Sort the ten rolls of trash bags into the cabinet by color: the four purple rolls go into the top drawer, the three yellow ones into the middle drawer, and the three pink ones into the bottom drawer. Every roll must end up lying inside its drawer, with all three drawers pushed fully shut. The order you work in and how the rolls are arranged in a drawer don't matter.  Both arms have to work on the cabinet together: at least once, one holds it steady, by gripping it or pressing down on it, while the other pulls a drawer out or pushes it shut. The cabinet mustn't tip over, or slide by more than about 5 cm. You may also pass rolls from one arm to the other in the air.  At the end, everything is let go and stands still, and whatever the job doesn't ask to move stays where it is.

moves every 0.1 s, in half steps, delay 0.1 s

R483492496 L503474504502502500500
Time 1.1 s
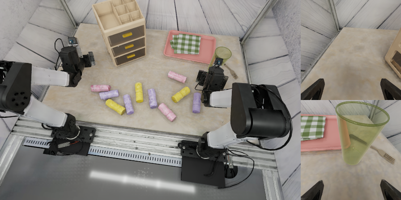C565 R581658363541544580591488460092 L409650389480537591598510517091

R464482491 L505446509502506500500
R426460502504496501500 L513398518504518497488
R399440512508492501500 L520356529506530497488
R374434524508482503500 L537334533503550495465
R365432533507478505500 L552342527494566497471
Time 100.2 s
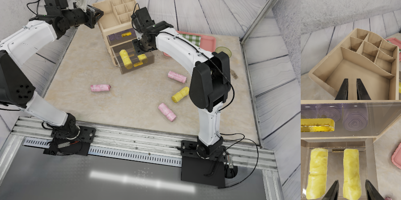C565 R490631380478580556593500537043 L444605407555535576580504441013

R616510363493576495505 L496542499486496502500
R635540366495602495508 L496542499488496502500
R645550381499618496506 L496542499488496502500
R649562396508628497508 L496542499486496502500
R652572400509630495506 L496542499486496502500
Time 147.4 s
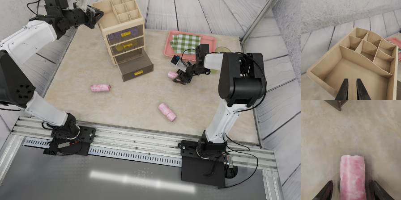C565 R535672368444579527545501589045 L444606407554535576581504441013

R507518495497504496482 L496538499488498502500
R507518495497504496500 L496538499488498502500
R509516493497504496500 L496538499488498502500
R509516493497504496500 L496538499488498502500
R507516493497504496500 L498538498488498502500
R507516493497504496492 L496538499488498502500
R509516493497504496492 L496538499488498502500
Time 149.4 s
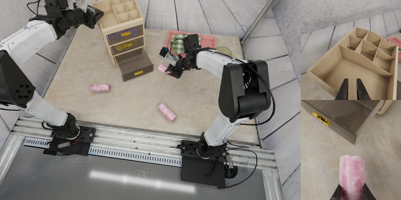C565 R514651364449579533554499584027 L444606407554535576581504441013

R370432554502588502500 L496538499488498502500
R373454562502594502500 L498538498488498502500
R383480561502590502500 L498538498488498502500
R392492551502586502500 L496538499488498502500
R419490542506570501500 L496538499488498502500
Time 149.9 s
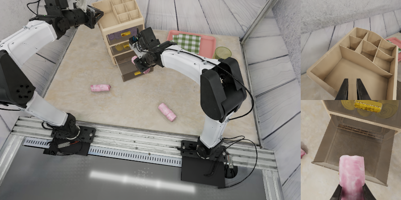C565 R480646369466581547581500559027 L444606407554535576581504441013

R435480537508558501500 L498538498488498502500
R466476533510542501500 L496538499488498502500
R482474531510532501500 L496538499488498502500
R505482522508520499500 L496538499488498502500
R512486514506512499500 L498538498488498502500
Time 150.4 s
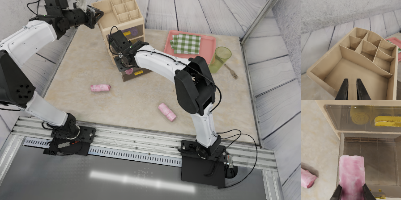C565 R467647371475582552590500543027 L444606407554535576581504441013

R512484514506510499500 L496538499488498502500
R510482517508508501500 L496538499488498502500
R508482517508508501500 L496538499488498502500
R509480519510508501500 L498538498488498502500
R507480519510508501500 L496538499488498502500
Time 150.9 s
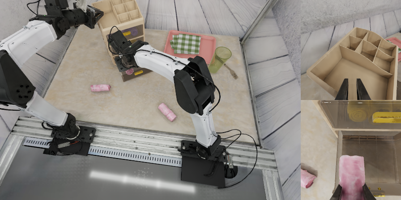C565 R468647370477583551591500542027 L444606407554535576581504441013

R507480519510508501500 L496538499488498502500
R509480519510508501500 L496538499488498502500
R507480519510508503500 L496538499488498502500
R507480519510508503500 L498538498488498502500
R507480519510508503500 L498538498488498502500
R507480519510508501500 L496538499488498502500
R507480519510508503500 L496538499488498502500
R507480519510508503500 L496538499488498502500
R507480519510508503500 L496538499488498502500
R506480517510506501500 L498538498488498502500
R506480517510506501500 L498538498488498502500
R504480518510506503500 L496538499488498502500
R504480518510506503500 L496538499488498502500
R504480518510506503500 L498538498488498502500
R504480518510506501500 L496538499488498502500
R504480518508506501500 L496538499488498502500
R504482516508506501500 L498538498488498502500
R504482514508506503500 L498538498488498502500
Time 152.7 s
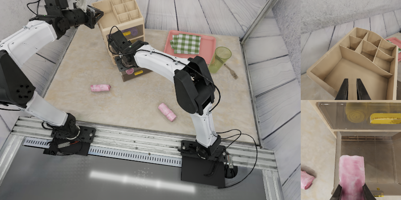C565 R468647371477582552591499541027 L444606407554535576581504441013

R502482512508504503500 L496538499488498502500
R502482512506504503500 L496538499488498502500
R504484512506504501500 L498538498488498502500
R504484512506504501500 L498538498488498502500
R500490530508506501500 L496538499488498502500
R495496549510508501500 L496538499488498502500
R485518565508504501500 L496538499488498502500
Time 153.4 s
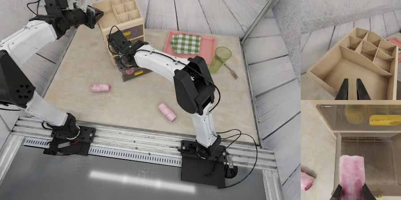C565 R467647372477581553591499541027 L444606407554535576581504441013

R480540573506502501500 L496538499488498502500
R495574551502502498500 L496538499488498502500
R503596524499500496500 L496538499488498502500
R505582507 L498538498488498502500
R501564506 L496538499488498502500
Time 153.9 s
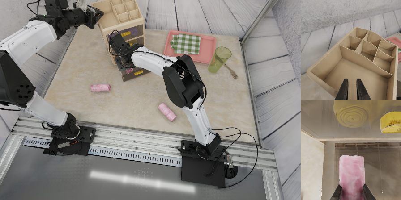C565 R467662378481583552592497539027 L444606407554535576581504441013

R496542513 L496538499488498502500
R496530513505498503500 L496538499488498502500
R501526508502498502514 L496538499488498502500
R505522505500498500512 L496538499488498502500
R509518505500498498513 L496538499488498502500
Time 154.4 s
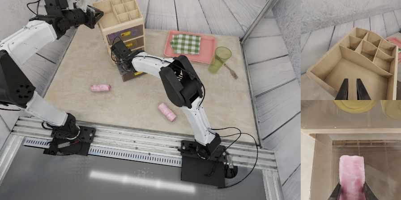C565 R466665380478581554592498539039 L444606407554535576581504441013

R506514501498498498505 L496538499488498502500
R504482499500498500500 L496538499488498502500
R502450498 L496538499488496502500
R512428468500500498500 L496538499488498502500
R522408442497500496500 L496536499488498502500
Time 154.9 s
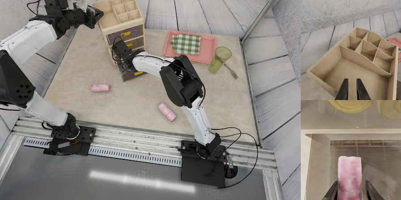C565 R467664380479582553592498539043 L444606407554535576581504441013

R540398426 L496536499488498502500
R551402416 L496536499490498501500
R569434403504496499500 L496536499490498501500
R582462396502490502500 L496536499488498502500
R585480401502486502506 L498538498488498502500
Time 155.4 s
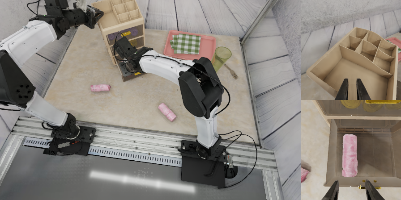C565 R478651362479583551591497542043 L444606407554535576581504441013

R571478417503486504506 L496536499488498502500
R560478435505484505506 L496536499490498501500
R558486439503484506500 L496536499490498501500
R576500421503482504507 L496536499490498501500
R592508404505480503505 L496538499488498502500
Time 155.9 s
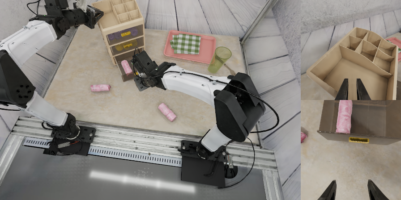C565 R493651344474584547587499550054 L444606407554535576581504441013

R600512389507476505507 L496538499488498502500
R597510387509476509505 L496538499488498502500
R592518392507476507500 L498536498488498502500
R588528395505478503500 L496536499490498501500
R572536411500482500500 L496536499490498501500
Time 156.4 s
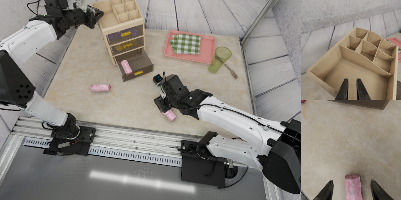C565 R514654321466581548580499560060 L444606407554535576581504441013

R562544421498486498500 L498536498490498501500
R537540450498490498500 L496538499488498502500
R520534471498494498500 L496538499488496502500
R505510493500496500500 L496538499488498502500
R498496502502500502500 L496536499488498502500
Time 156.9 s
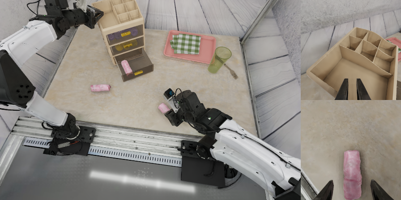C565 R522659312463580547577499563060 L444606407554535576581504441013

R497492505 L496536499488498502500
R499492504 L496536499490498501500
R499492504 L496536499490498501500
R499492504 L496536499490498501500
R497492505 L496536499488498502500
R499492504 L496538499488498502500
R499492504 L496538499488498502500
R499492504 L496536499490498501500
R499492504 L498536498490498501500
R499492504 L496536499490498501500
R499492504 L496538499488498502500
R499492504 L496538499488498502500
R499492504 L496538499488498502500
R499492504 L496536499488498502500
R499494504 L496536499490498501500
R498496502 L496536499490498501500
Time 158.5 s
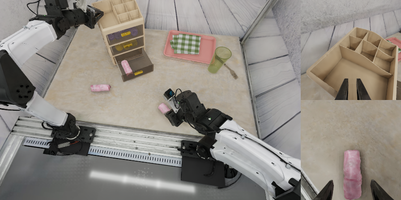C565 R522659312462579547577499563060 L444606407554535576581504441013

R498496502 L498536498490498501500
R498496502 L496538499488498502500
R499496504 L496538499488496502500
R498496502 L496538499488498502500
R498496502 L496536499488498502500
R498496502 L496536499488498502500
R498496502 L496536499490498501500
R498496502 L496536499490498501500
R498496502 L498536498488498502500
R497520506498500498500 L496538499488496502500
R495542509495500497500 L496536499488498502500
R495564511495500497500 L496536499490498501500
R497578508 L496536499490498501500
R499566506 L496536499490498501500
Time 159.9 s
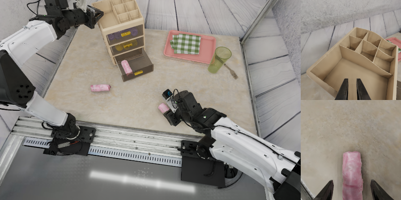C565 R521666313464582545578499563060 L444606407554535576581504441013

R495548507 L496538499488498502500
R495532507505498503500 L496538499488498502500
R495524505505498503500 L496538499488498502500
R498516502502498502467 L496536499488498502500
R502514498500498500467 L496536499490498501500
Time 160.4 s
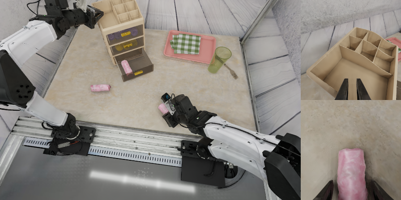C565 R520673314464581546578499563045 L444606407554535576581504441013

R505512493500498500482 L496536499490498501500
R505514493 L496536499490498501500
R507514493 L496538499488498502500
R507514491 L496538499488498502500
R507514491 L496538499488498502500
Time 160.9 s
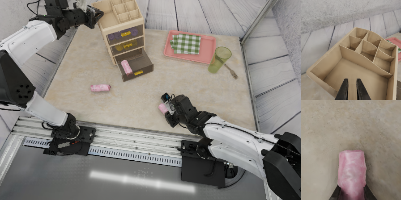C565 R520673315463580547578499563029 L444606407554535576581504441013

R507514491496500499493 L496536499488496502500
R507514491496500499493 L498536498490498501500
R507514491496500499494 L496536499490498501500
R507514491496500499495 L496536499490498501500
R507514491496500499495 L496538499488498502500
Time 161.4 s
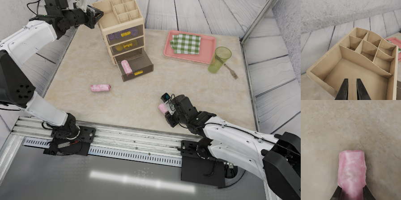C565 R520673315463580547578499563026 L444606407554535576581504441013

R507514491496500499495 L496538499488498502500
R507514491495500497505 L496538499488498502500
R507512491 L496536499488498502500
R497490508497500496500 L496536499490498501500
R487466524498502498500 L496536499490498501500
R470444561498510498500 L496536499490496501500
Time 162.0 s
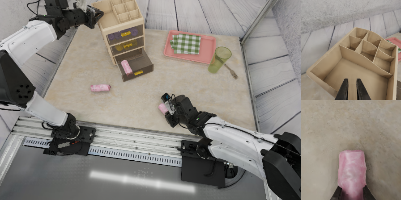C565 R520673315464581546578499563026 L444606407554535576581504441013

R455422595502516500500 L496538499488498502500
R440412623504520497500 L496538499488498502500
R438408634504524497500 L496538499488498502500
R437410640502526498500 L496536499488498502500
R442414637502528498500 L496536499490496501500
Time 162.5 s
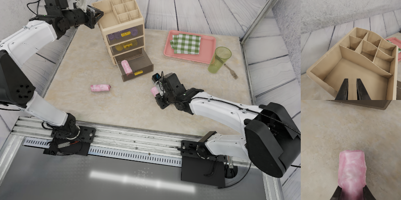C565 R508660335468581548582499557026 L444606407554535576581504441013

R448426636499528496500 L496536499490498501500
R453436638499528496500 L496536499490498501500
R463454636499526496500 L496538499488498502500
R470470631499524496500 L496538499488498502500
R479484610499520494500 L496538499488498502500
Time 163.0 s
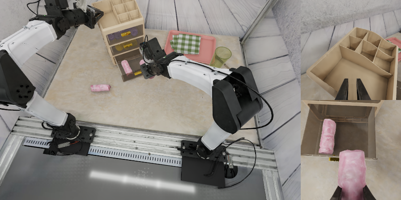C565 R494647365474580554590499544026 L444606407554535576581504441013

R483490593499516494500 L496536499488498502500
R489492564499510496500 L496536499488498502500
R494492545499506496500 L496536499490496501500
R495490523500502498500 L496536499490498501500
R491486511502498502500 L496536499490498501500
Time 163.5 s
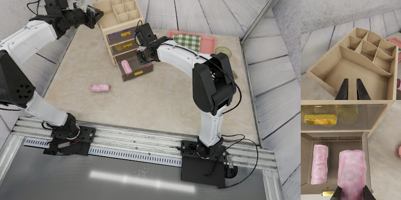C565 R490646381478581555592499539026 L444606407554535576581504441013

R491488505 L496538499488498502500
R493488505 L496538499488496502500
R493488507 L496538499488498502500
R493488507 L496536499488498502500
R495488507 L496536499488498502500
R495488507 L496536499490498501500
R495488507 L496536499490498501500
R495488507 L496536499490498501500
R495488507 L496538499488498502500
R495488507 L496538499488498502500
R495488507 L496538499488496502500
R495490507 L496536499488496502500
R495492505 L496536499490498501500
R497492505 L496536499490498501500
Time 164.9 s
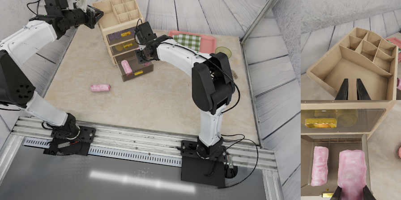C565 R490645381478580555592499539026 L444606407554535576581504441013

R497492505 L496536499490498501500
R497492505 L496538499488498502500
R497492505 L496538499488498502500
R495492505 L496538499488498502500
R497492505 L496536499488496502500
R497492505 L496536499488496502500
R497492505 L496536499490498501500
R497492505 L496536499490498501500
R497492505 L496536499490498501500
R497492505 L496538499488498502500
R497492505 L496538499488498502500
R497494505 L496538499488498502500
L496536499488498502500
L496536499490498501500
R500504498 L496536499490496501500
R500506498 L496536499490496501500
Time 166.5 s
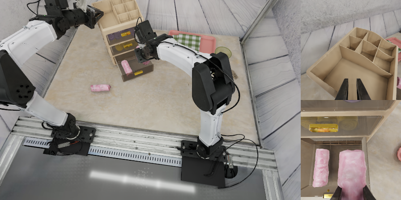C565 R489644382477580556592499539026 L444606407554535576581504441012

R494514513498500498500 L496538499488498502500
R489520526 L496538499488498502500
R483538549 L496538499488498502500
R482552559500500500500 L496536499488498502500
R493586537498500498500 L496536499490498501500
R505610509494500497500 L496536499490498501500
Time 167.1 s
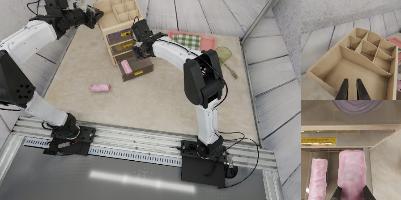C565 R486651390478580556592499539026 L444606407554535576581504441012

R507596495 L496536499490496501500
R505582493 L496538499488496502500
R502556500 L496538499488498502500
R500542502 L496538499488498502500
R498528500502500502514 L496538499488498502500
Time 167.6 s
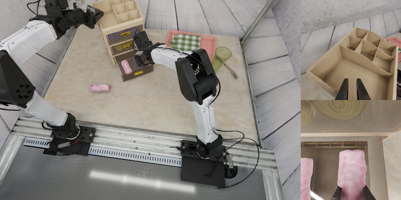C565 R486664390478581554592499539026 L444606407554535576581504441012

R497522496500500500512 L496536499488498502500
R497520492500500498513 L496536499490496501500
R500520488497502496506 L496536499490496501500
R502490488 L496536499490496501500
R506458487500504498500 L496538499488498502500
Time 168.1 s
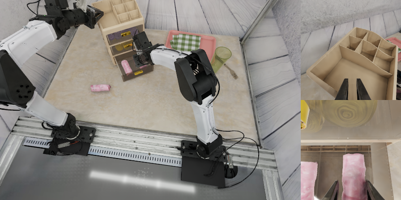C565 R484663390476579556591500540043 L444606407554535576581504441012

R522436458495504495500 L496538499488496502500
R535418431493504495500 L496538499488496502500
R523406408494494497500 L496538499488496502500
R508414396494482499500 L496536499488498502500
R455440393494460499500 L496536499488498502500
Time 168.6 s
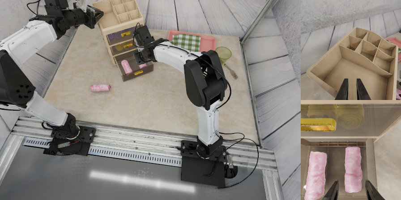C565 R487647382474579556591500542043 L444606407554535576581504441012

R414464391494442497500 L496536499490496501500
R375504386491418493510 L496536499490496501500
R357524387488402489510 L496536499490498501500
R348540398493390493511 L496538499488498502500
R351566400493386493506 L496538499488498502500
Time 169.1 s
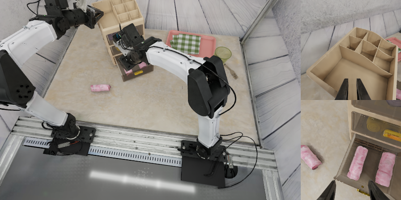C565 R462640366451578539561499579055 L444606407554535576581504441012

R367584399491392493505 L496538499488496502500
R377584402492400497500 L496536499488496502500
R401578415492418499500 L496536499488496502500
R425574428492436499500 L496536499490496501500
R458564445492456497500 L496536499490496501500
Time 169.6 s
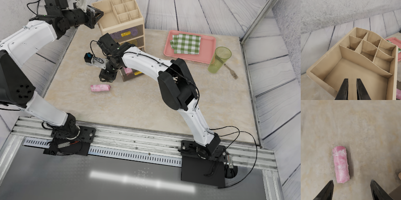C565 R437654354438578507508498600060 L444606407554535576581504441012

R478554459491470495500 L496536499490498501500
R498538474491484495500 L496538499488496502500
R506526485493494495500 L496538499488498502500
R508522485493496495500 L496538499488498502500
R508522483491498495500 L496538499488496502500
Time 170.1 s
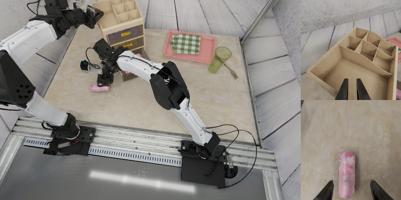C565 R434658352438578501499497600060 L444606407554535576581504441012

R508522483491498495500 L496536499488496502500
R508522483491498495500 L496536499490498501500
R508522483491498495500 L496536499490498501500
R508520483491498495500 L496536499490496501500
R508520483491498495500 L496538499488496502500
R508520485491498495500 L496538499488496502500
R508522485493498493500 L496538499488498502500
R508520485493498493500 L496538499488496502500
R508520487493498495500 L496536499488496502500
R506520487493498495500 L496536499490498501500
R507518489493498495500 L496536499490496501500
R507520489493498495500 L496536499488496502500
R507518489493498495500 L496538499488496502500
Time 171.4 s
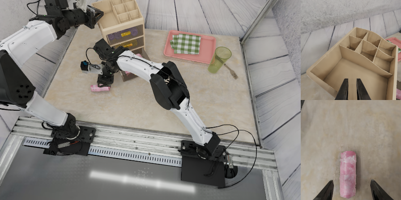C565 R434658351438579500498498600060 L444606407554535576581504441012

R505518489494498497500 L496538499488498502500
R505518489494498497500 L496536499490496501500
R503518490494498497500 L496536499490496501500
R503518490495498497500 L496536499488496502500
R505518489495500497500 L496538499488496502500
R505518489495500497500 L496538499488498502500
R505518489495500497500 L496536499488496502500
R503514492495500497500 L496536499490496501500
R503512492 L496536499490496501500
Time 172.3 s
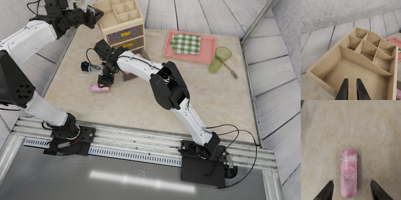C565 R435659351439579500498499600060 L444606407554535576581504441012

R503510492 L496536499488496502500
R503512492 L496538499488496502500
R489524493495502497500 L496538499488498502500
R477536493495506497500 L496536499490496501500
R471564492497508494500 L496536499490498501500
R469582492499510494500 L496536499488496502500
R481580497499508494500 L496538499488498502500
R496578499499508494500 L496538499488498502500
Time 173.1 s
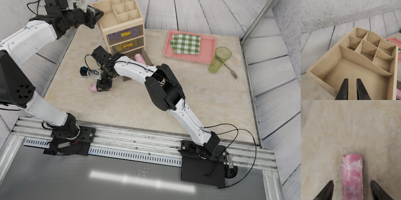C565 R430669349440580499499501600060 L444606407554535576581504441012

R505564503499506494500 L496536499490496501500
R506552503499506496500 L496536499490496501500
R503534508500504498467 L496536499488496502500
R505524505499504496467 L496538499488498502500
R508524501497504494482 L496538499488498502500
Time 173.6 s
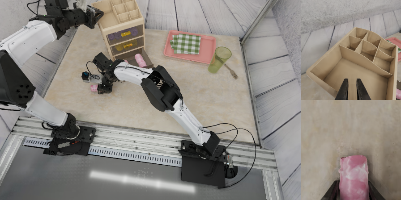C565 R430674349440580500500500600029 L444606407554535576581504441012

R508524499497504494500 L496536499490496501500
R508524499497504494500 L496536499490496501500
R508524499497504494500 L496536499488498502500
R508524501497504494500 L496538499488498502500
R508524501497504494493 L496538499488496502500
R508524501499504494493 L496536499490496501500
R508524499499504494495 L496536499490498501500
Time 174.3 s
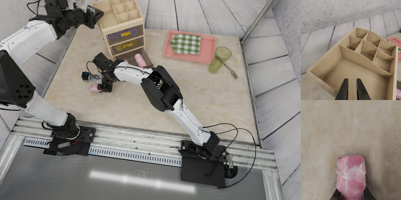C565 R430674349440580500501500600026 L444606407554535576581504441012

R508524499497504494500 L496536499488496502500
R510524501497504494500 L496538499488496502500
R512524498497502492505 L496538499488498502500
R510524499497502492500 L496536499488498502500
R518498501497506492500 L496536499490496501500
R529472504497510492500 L496536499490496501500
R554432525497534492500 L496536499490496501500
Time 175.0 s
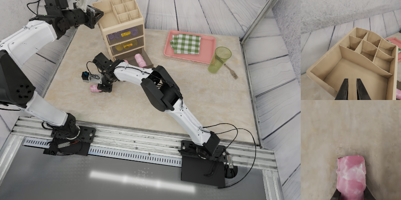C565 R430674349440580500501500600026 L444606407554535576581504441012

R581392545499556492500 L496538499488498502500
R612362565501586492500 L496538499488496502500
R622336582505606493500 L496538499488498502500
R634346590510620501500 L496536499488496502500
R641374595513626506500 L496536499488496502500
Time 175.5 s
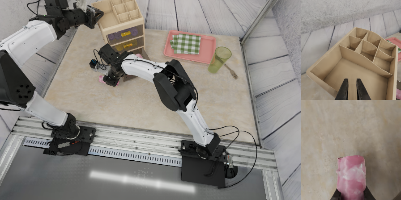C565 R447656358452584525546500589026 L444606407554535576581504441012

R654422592511620507500 L496536499490498501500
R659448597513614506500 L496536499490496501500
R642460589513590506500 L496536499490496501500
R622456578515568506500 L496538499488496502500
R580448555513538508500 L496538499488496502500
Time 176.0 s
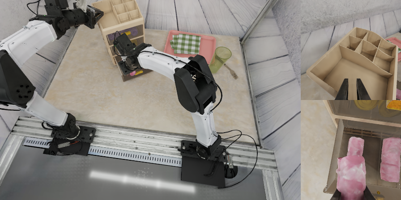C565 R474653372478585548589497546026 L444606407554535576581504441012

R549444536513518508500 L496538499488496502500
R515438520514506510500 L496538499488496502500
R493436511513502508500 L496538499488496502500
R489440508513500508500 L496536499488496502500
R491442509513502508500 L496536499488496502500
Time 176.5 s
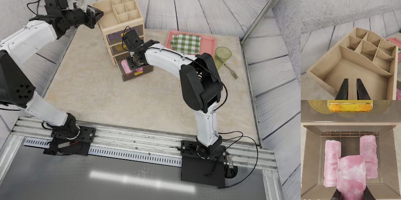C565 R480652376480584551592498540026 L444606407554535576581504441012

R493442511513502508500 L496536499490496501500
R493442511513502508500 L496536499490498501500
R493442511513502508500 L496536499490496501500
R493442511513502508500 L496538499488496502500
R493442511513502508500 L496538499488496502500
R493444511513502508500 L496538499488496502500
R495454511511502507500 L496538499488496502500
R497472508506502503500 L496538499488496502500
R499492504 L496538499488498502500
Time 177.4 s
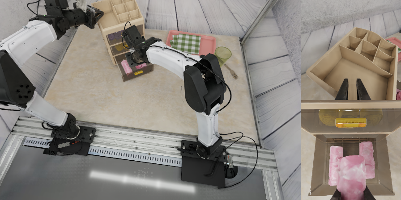C565 R479645377477580555592499540026 L444606407554535576581504441012

L496536499488498502500
L496536499490498501500
L496536499490496501500
R502502502 L496536499490496501500
R502502502 L496538499488496502500
R502504502 L496538499488498502500
